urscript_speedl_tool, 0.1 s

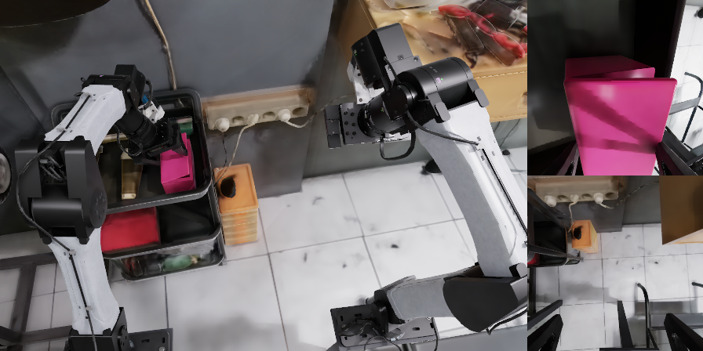R 178 538 424, -6 89 46, 99 -1 15, 95. L -201 754 511, 37 93 6, 91 -37 15, 70. Camera 848, 2 85 52, 100 -2 0

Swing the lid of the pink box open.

speedl(in_tool([0.000, 0.000, 0.000, 0.00, 0.00, 0.00]), a=5) # right
rq_move(0) # right
speedl(in_tool([-0.003, -0.023, -0.014, -0.22, 0.01, -0.07]), a=5) # left
rq_move(70) # left
